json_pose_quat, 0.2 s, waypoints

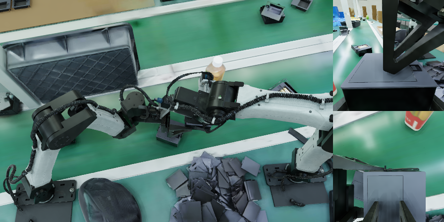R 182 -100 160, 42 5 -91, -14 -98 -12, 27. L 189 -75 116, -15 -99 -2, -99 15 2, 83. Camera -148 7 884, 43 -1 -90, -7 -100 -2
{"right": {"position": [0.182, -0.100, 0.160], "rotation": [0.042, -0.973, 0.079, -0.211], "gripper": 0.027}, "left": {"position": [0.189, -0.075, 0.116], "rotation": [0.535, 0.472, -0.536, 0.451], "gripper": 0.083}}

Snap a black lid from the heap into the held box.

{"right": {"position": [0.183, -0.096, 0.150], "rotation": [0.050, -0.973, 0.079, -0.213], "gripper": 0.026}, "left": {"position": [0.187, -0.075, 0.117], "rotation": [0.534, 0.469, -0.537, 0.455], "gripper": 0.060}}
